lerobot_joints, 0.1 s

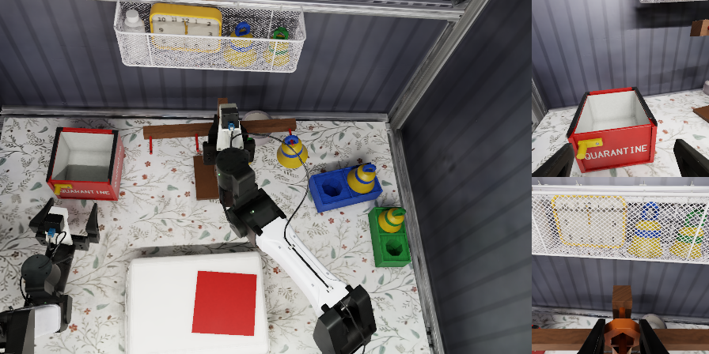R joints 34 110 99 3 29 3, 529 -48 352, 99 7 -13, 7 -100 0, 32. L joints 2 97 22 75 10 6, 415 289 159, 99 -13 0, -13 -99 -7, 92. Camera 2 -2 1205, 42 -13 -90, -6 -99 12
{"right_j1.pos": 33.6, "right_j2.pos": 110.0, "right_j3.pos": 99.5, "right_j4.pos": 2.7, "right_j5.pos": 29.5, "right_j6.pos": 3.3, "right_grip.pos": 34, "left_j1.pos": 1.8, "left_j2.pos": 97.1, "left_j3.pos": 21.9, "left_j4.pos": 74.8, "left_j5.pos": 10.2, "left_j6.pos": 5.6, "left_grip.pos": 100}

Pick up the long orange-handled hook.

{"right_j1.pos": 34.5, "right_j2.pos": 108.0, "right_j3.pos": 97.1, "right_j4.pos": 3.3, "right_j5.pos": 30.3, "right_j6.pos": 3.4, "right_grip.pos": 0, "left_j1.pos": 1.8, "left_j2.pos": 97.1, "left_j3.pos": 21.9, "left_j4.pos": 74.8, "left_j5.pos": 10.2, "left_j6.pos": 5.6, "left_grip.pos": 100}
